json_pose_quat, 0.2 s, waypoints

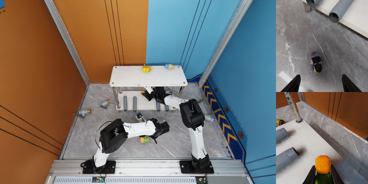R 530 6 108, 56 68 -48, 77 -64 0, 27. L 243 35 84, 59 36 -72, 56 -83 4, 72. Camera -124 53 893, 65 1 -76, 0 -100 -1
{"right": {"position": [0.530, 0.006, 0.108], "rotation": [0.216, -0.777, -0.367, -0.462], "gripper": 0.027}, "left": {"position": [0.243, 0.035, 0.084], "rotation": [0.091, -0.885, -0.281, -0.360], "gripper": 0.072}}

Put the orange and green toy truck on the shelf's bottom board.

{"right": {"position": [0.530, 0.019, 0.096], "rotation": [0.224, -0.778, -0.371, -0.455], "gripper": 0.000}, "left": {"position": [0.240, 0.047, 0.080], "rotation": [0.122, -0.883, -0.273, -0.361]}}
